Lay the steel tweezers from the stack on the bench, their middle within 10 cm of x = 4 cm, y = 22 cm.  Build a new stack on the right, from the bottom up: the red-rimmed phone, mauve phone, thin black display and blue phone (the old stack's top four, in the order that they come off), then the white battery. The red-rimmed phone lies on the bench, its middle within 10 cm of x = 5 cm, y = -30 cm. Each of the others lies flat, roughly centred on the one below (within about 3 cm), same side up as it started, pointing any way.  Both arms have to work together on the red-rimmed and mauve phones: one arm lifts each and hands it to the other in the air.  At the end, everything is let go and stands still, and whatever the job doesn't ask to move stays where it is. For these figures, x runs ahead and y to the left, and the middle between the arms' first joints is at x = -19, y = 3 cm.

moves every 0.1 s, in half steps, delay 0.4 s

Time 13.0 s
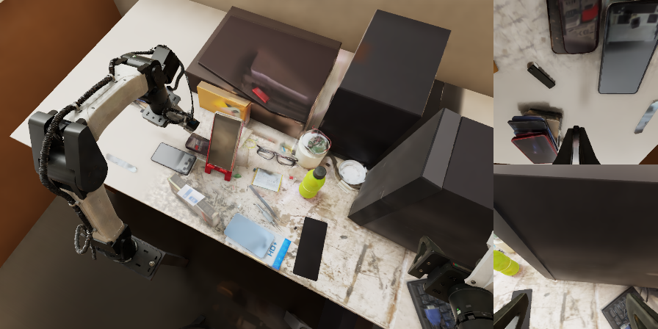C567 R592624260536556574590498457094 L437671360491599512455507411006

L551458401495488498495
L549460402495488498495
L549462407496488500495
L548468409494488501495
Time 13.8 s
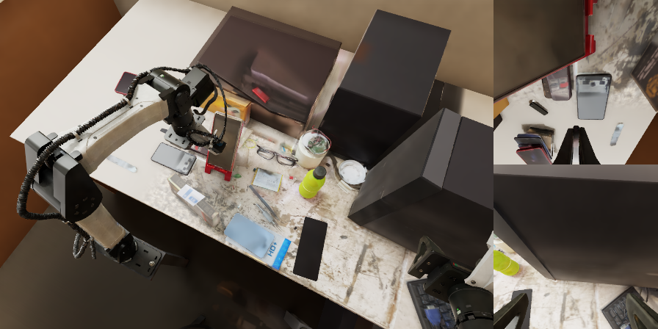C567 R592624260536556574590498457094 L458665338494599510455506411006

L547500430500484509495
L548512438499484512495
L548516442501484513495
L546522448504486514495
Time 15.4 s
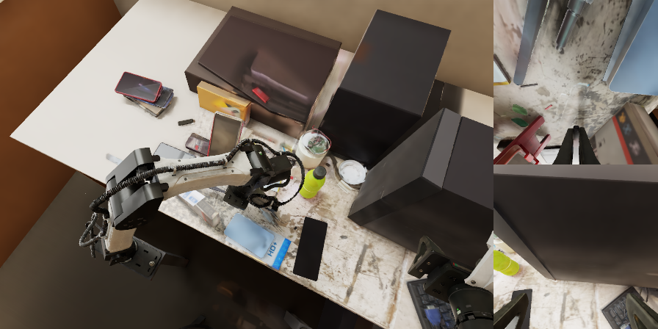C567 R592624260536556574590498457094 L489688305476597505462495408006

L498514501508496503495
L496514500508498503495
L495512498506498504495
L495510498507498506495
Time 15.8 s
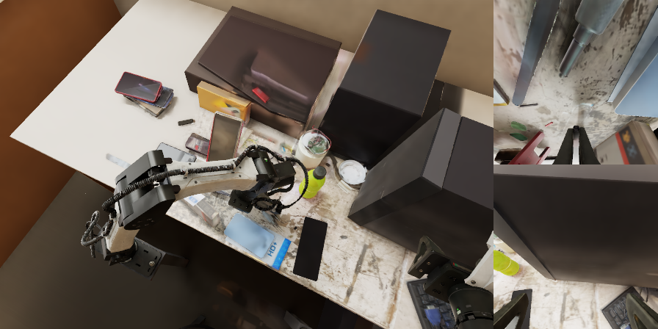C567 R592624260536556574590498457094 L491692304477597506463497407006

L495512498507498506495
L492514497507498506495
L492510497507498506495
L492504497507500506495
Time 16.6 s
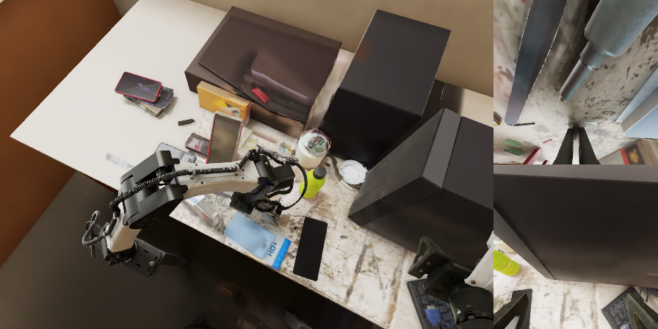C567 R592624260536556574590498457094 L492697305477597506464497407006

L490498498504498505495
L490498498
L494496501
L496496500
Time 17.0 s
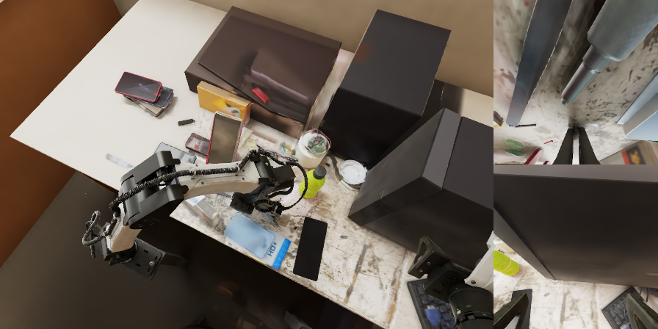C567 R592624260536556574590498457094 L492698305477597507464499407006

L496496500
L497496497
L497496497
L497496497
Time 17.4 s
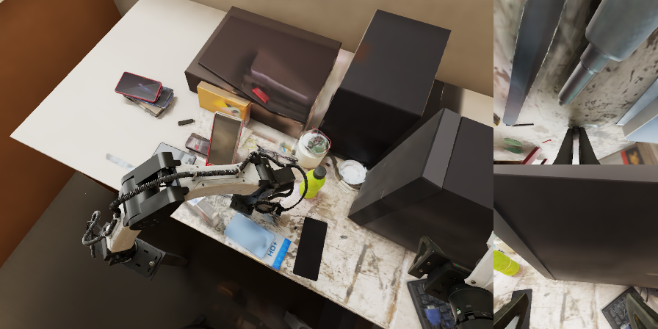C567 R592624260536556574590498457094 L492698305476597509465500406006

L497496497
L497496497
L497496499
L499496498
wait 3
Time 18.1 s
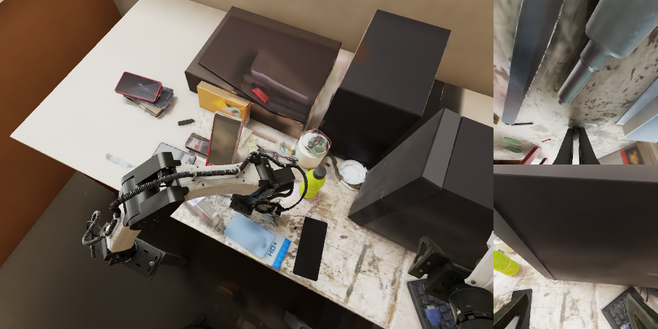C567 R592624260536556574590498457094 L491698305475596509465500406006

L503498501
hold
hold
hold
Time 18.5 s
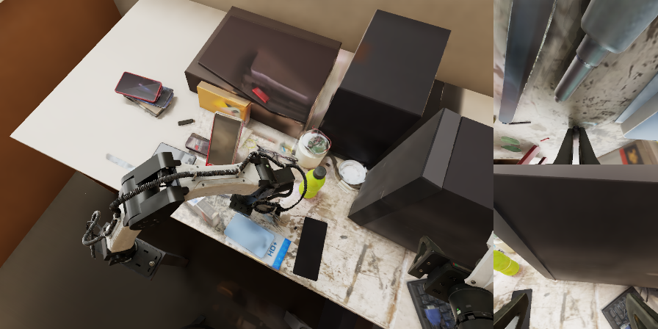C567 R592624260536556574590498457094 L491698304475596509465499406006

L503498501499502498521
L503498501499502498521
L503498501500500500516
hold
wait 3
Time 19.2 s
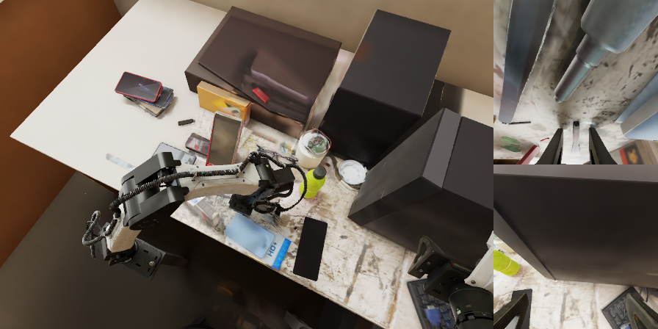C567 R592624260536556574590498457094 L491698304474596509465499406025

hold
hold
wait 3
L499464503503496497500
L498428505505492496500
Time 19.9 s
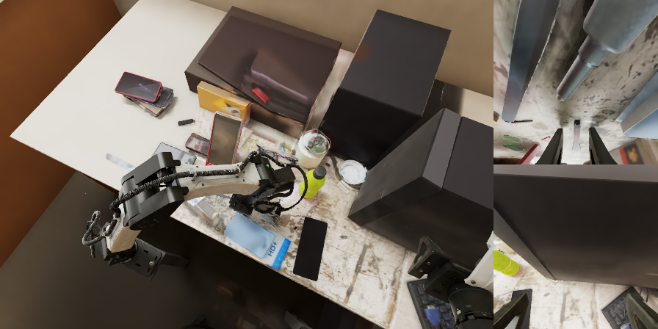C567 R592624260536556574590498457094 L491697304475596509465499406025

L495404513513480490500
L493388523523468483500
L485386529528460480500
L483392534532456479500
L479402541533452480500
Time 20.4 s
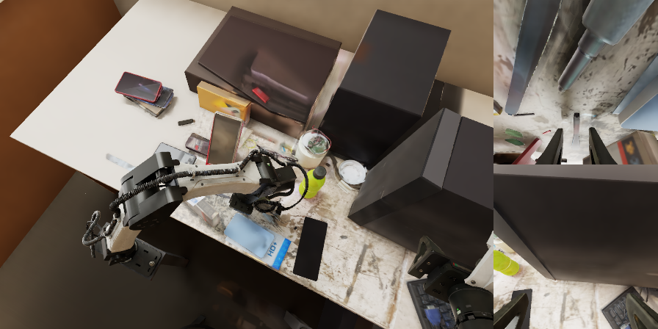C567 R592624260536556574590498457094 L491694305474596509466499406025

L477408546535450480500
L473410552536448479540
L471412556536448479540
L468414559538448478540
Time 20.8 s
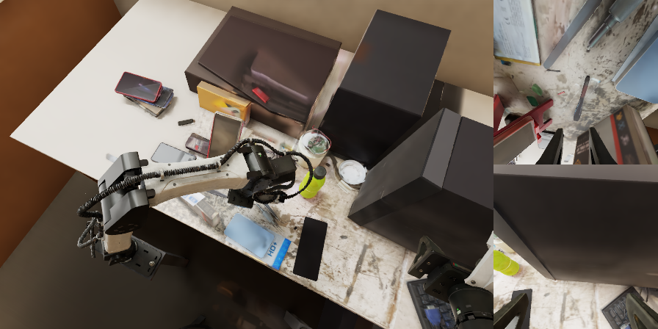C567 R592624260536556574590498457094 L491678307482597516481512403025

L467418562540448477530
L461424564540448477521
L458426566543448478506
L455428569543448478500
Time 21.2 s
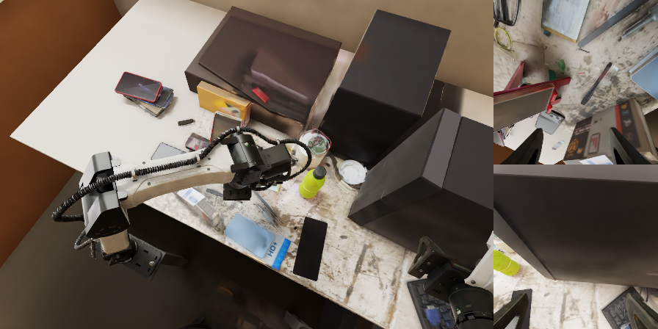C567 R592624260536556574590498457094 L488667312485595526504527404069

L453430570545448477500
L452432573545448477500
L450432574545450477500
L449436575545450479500
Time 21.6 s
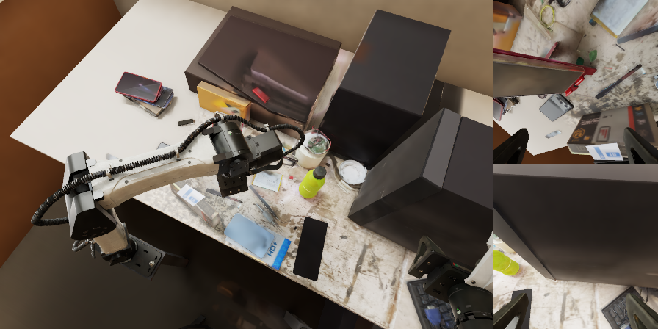C567 R592624260536556574590498457094 L484659318485592535524538411093

L446440574547450478500
L442446575547448478500
L441450578547448478500
L439460581548448480500
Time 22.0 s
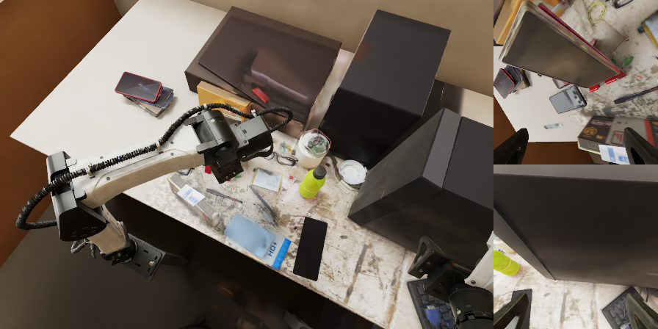C567 R592624260536556574590498457094 L476651327482586547548550428093

L437470582548448480500
L435478583549448482500
L436480585552448478500
L437482587552448478500
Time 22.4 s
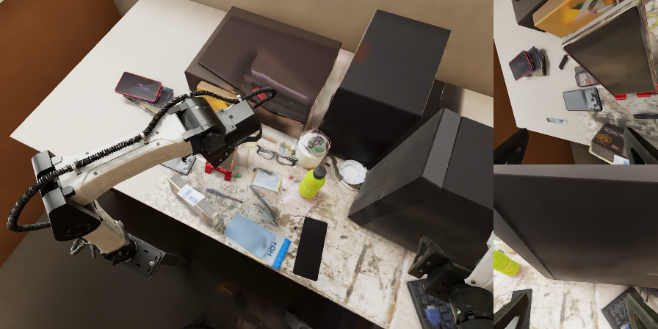C567 R592624260536556574590498457094 L469646334475580555563556446093

L437486587552448478500
L437490587552448478500
L436500585551448481500
L438512584549448482500
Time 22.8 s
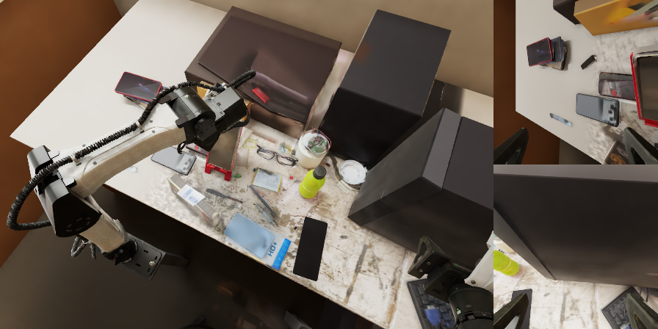C567 R592624260536556574590498457094 L457646345463572558575560474093

L438522586548446484500
L438530586546446485500
L438534584544446486500
L437530582546446485500
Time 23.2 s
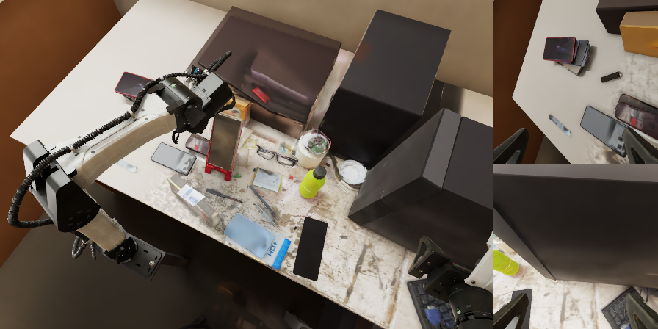C567 R592624260536556574590498457094 L448645354455566559582557499093

L437524582546446485500
L440520585550446484500
L442516584552446485500
L442520580551446485500
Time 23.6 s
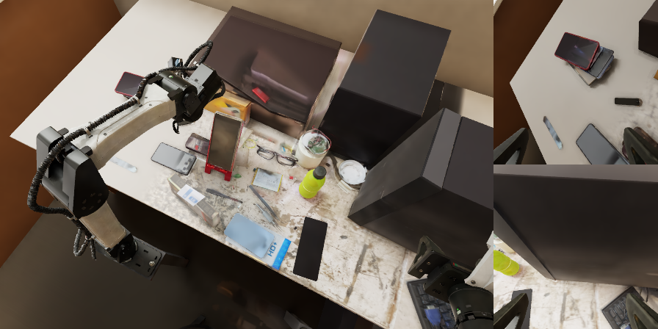C567 R592624260536556574590498457094 L437651364442561554581551530093

L440524576549446486500
L440530570546446485500
L439534564544446486500
L438536557540448486500
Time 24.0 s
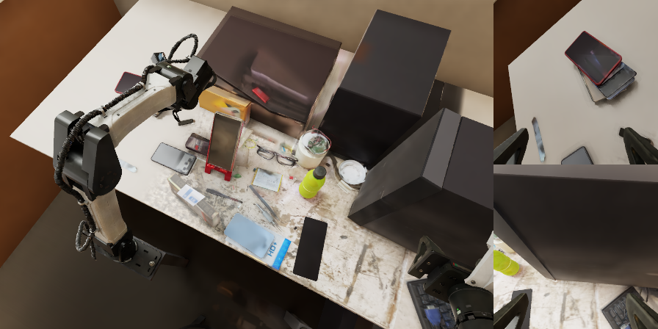C567 R592624260536556574590498457094 L428657374433558546573540556093

L438540551536448488500
L448544550531454490500
L460544547523462494500
L470542540518472496500
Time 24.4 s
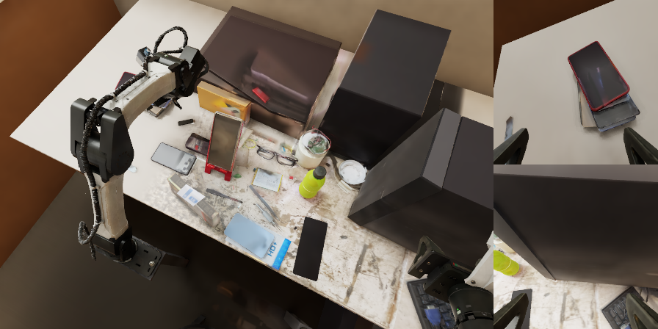C567 R592624260536556574590498457094 L420663384428558538559522578093

L477538531512478497500
L478532524510482498500
L477528522508484498500
L477526513504486500500
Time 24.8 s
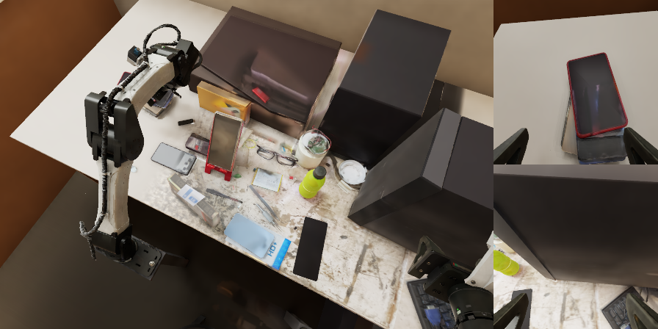C567 R592624260536556574590498457094 L415667392425558531544508590093

L481526511503490501500
L484526512501492502500
L485528516501494502500
L486528517502494504500
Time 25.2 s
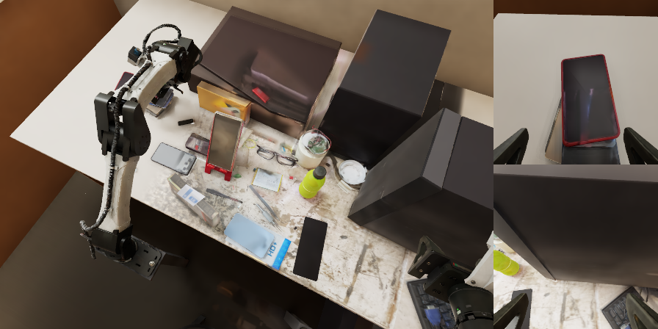C567 R592624260536556574590498457094 L414671397424559529536502593093

L484528514500494504500
L485524509500494504500
L483520506500494504500
L481518502500494504500
